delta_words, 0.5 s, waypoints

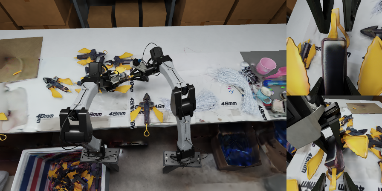R -54 768 563, -91 41 -10, -12 -2 99, 30. L -133 801 554, 55 66 51, 29 42 -86, 35. Camera 969, 1 87 49, 100 -1 0

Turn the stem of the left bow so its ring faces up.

R right 3 up 5 near 4 cw 1 tipright 1 close 1 L right 0 cw 1 close 35
